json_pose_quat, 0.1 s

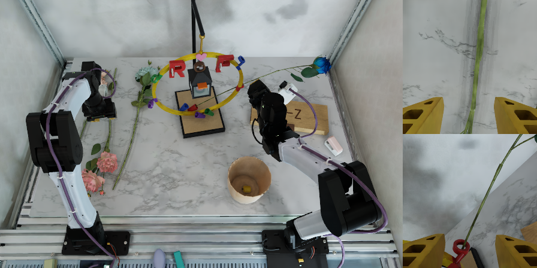R 438 -215 215, 98 -4 -21, -18 -70 -69, 42. L 422 333 64, 14 3 -99, 19 -98 0, 41. Camera -158 -9 950, 50 -1 -87, -1 -100 1
{"right": {"position": [0.438, -0.215, 0.215], "rotation": [0.230, -0.711, 0.314, -0.586], "gripper": 0.042}, "left": {"position": [0.422, 0.333, 0.064], "rotation": [0.009, -0.993, -0.096, -0.069], "gripper": 0.041}}

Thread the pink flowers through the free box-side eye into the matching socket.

{"right": {"rotation": [0.229, -0.711, 0.313, -0.586], "gripper": 0.043}, "left": {"position": [0.414, 0.328, 0.064], "rotation": [0.003, -0.997, -0.056, -0.047], "gripper": 0.042}}
